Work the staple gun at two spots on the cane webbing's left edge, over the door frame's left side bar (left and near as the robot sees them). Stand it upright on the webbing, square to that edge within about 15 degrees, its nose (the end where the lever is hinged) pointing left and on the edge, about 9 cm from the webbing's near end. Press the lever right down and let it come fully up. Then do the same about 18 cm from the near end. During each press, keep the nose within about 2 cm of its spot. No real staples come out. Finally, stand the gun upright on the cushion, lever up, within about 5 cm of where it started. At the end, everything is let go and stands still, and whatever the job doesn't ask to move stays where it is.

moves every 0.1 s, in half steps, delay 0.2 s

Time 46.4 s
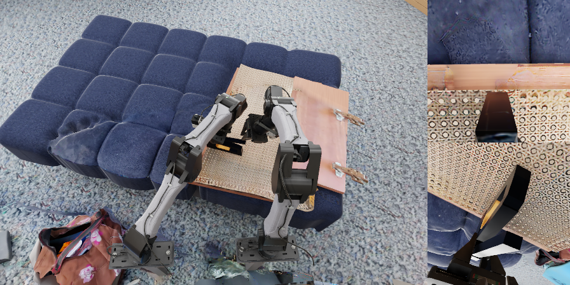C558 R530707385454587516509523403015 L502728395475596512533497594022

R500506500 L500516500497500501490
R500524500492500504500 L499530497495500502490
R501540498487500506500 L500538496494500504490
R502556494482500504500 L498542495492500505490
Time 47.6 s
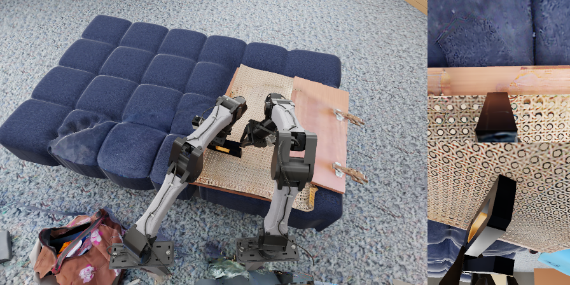C558 R531720385446584502507508401015 L502732395473596510534499594022

R527582474484496479500 L492550486489498507490
R529588468481496476500 L492552486489498507490
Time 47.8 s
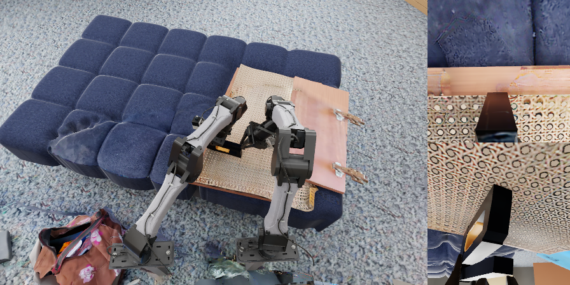C558 R531722385444583500507505400015 L502732395473596510534499594022

R533596463478494473500 L490554486489498507490
R537604458475494469500 L490552486489498507490
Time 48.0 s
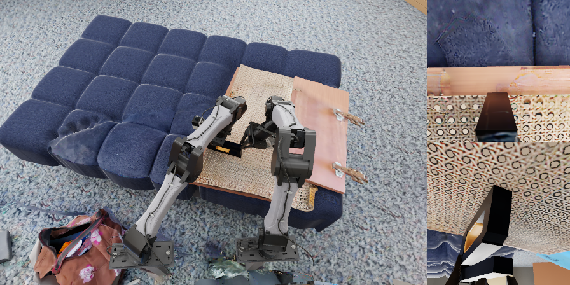C558 R531722385444583500507505400015 L502732395473596510534499594022

R539608453473494469500 L492552486489498507490
R543608448473492464500 L492550486489498507490
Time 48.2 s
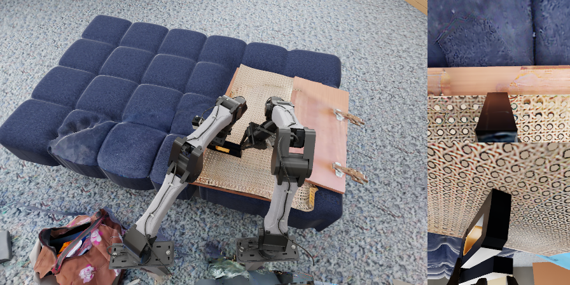C558 R531724385444583499507504400015 L502732395473596510534499594022

R547610443472492462500 L494546487489498507490
R547602443472492462500 L494544487492498505490
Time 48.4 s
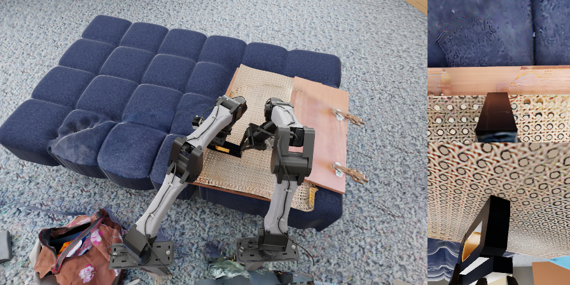C558 R531726385444583498507502400015 L502732395473596510534499594022

R545598442473492462500 L493542489492498505490
R534558459485494471500 L493540489492498505490
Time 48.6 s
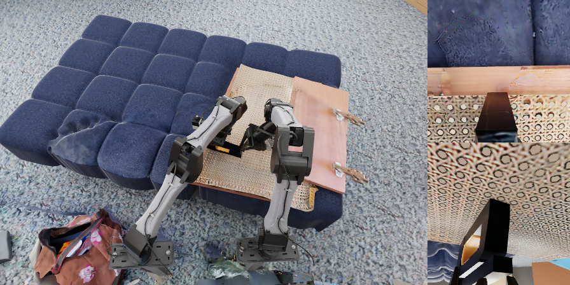C558 R531726385444583498507502400015 L502732395473596510534499594022

R522516476499496480500 L495536490492498504490
R510478489511498483500 L497534490492498504490
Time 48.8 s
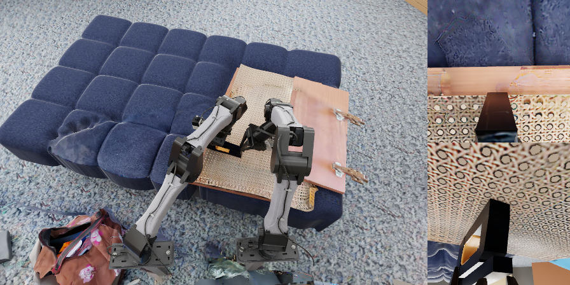C558 R531726385444583498507502400015 L502732395473596510534499594022

R500440500522500487500 L496532492494498504490
R505428498527500484500 L496530492495498502490
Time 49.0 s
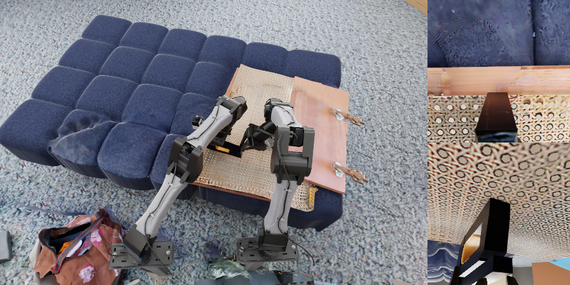C558 R531725385445583499507503400015 L502732395473596510534499594022

R513432494528502481500 L496526494495498502490
R530440483530500477500 L498520495497498503490
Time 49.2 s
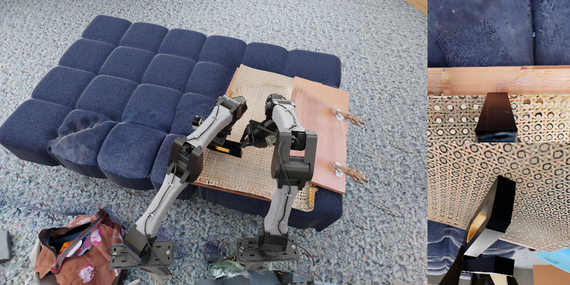C558 R530717385445584505508511401015 L502732395473596510534499594022

R536422473536496477500 L498510495499498502490
R525410456550476469500 L494484498506498502490
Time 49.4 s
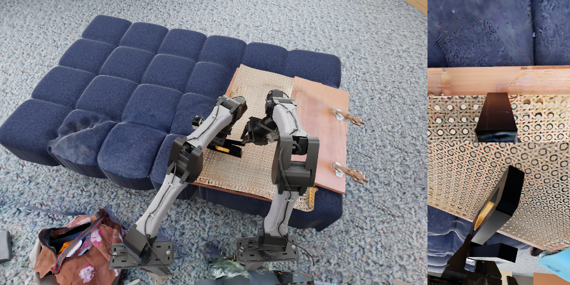C558 R531713385449585509510516402015 L501732395473596510534499594022

R511414440557456461500 L492460499512498502490
R504426427557442455500 L472430511518498504490
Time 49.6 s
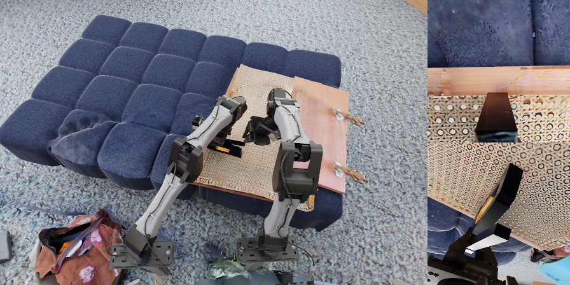C558 R532707383453587516513524404015 L501732395473596510534499594022

R496432424559434451500 L453402523523500506490
R498450437548444456500 L414382549524504509490
